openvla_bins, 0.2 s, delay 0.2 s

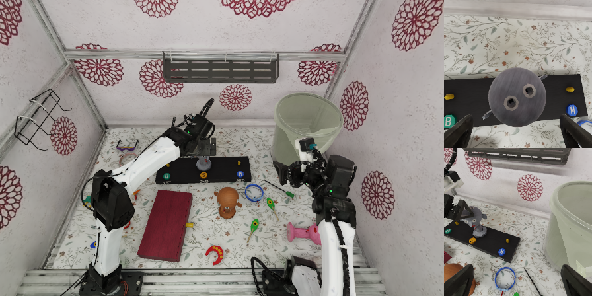R 218 37 723, -38 -46 80, 92 -30 26, 95. L -88 1 903, 8 7 99, 100 -3 -8, 95. Camera 887, 1 -64 -77

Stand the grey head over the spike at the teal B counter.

128 128 128 128 128 128 254 128 127 135 128 128 128 255
